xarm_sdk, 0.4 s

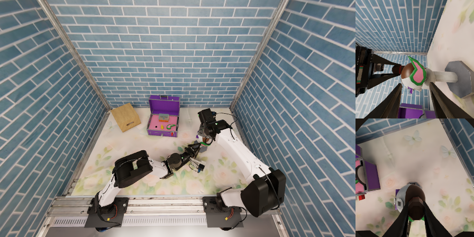R 342 -248 194, 50 -18 -84, -34 -94 0, 28. L 279 -197 128, 60 -80 6, -1 -8 -100, 53. Camera -54 -58 801, 64 -1 -77, -1 -100 1
right.set_servo_cartesian([342.0, -247.8, 194.1, 179.8, -32.4, -19.8])
right.set_gripper_position(261)
left.set_servo_cartesian([278.6, -197.1, 128.4, -86.6, -3.3, -143.1])
left.set_gripper_position(495)

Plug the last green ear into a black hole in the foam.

right.set_servo_cartesian([342.2, -247.9, 194.1, 179.8, -32.4, -19.8])
right.set_gripper_position(161)
left.set_servo_cartesian([289.6, -211.2, 125.2, -87.8, -3.7, -142.6])
left.set_gripper_position(503)
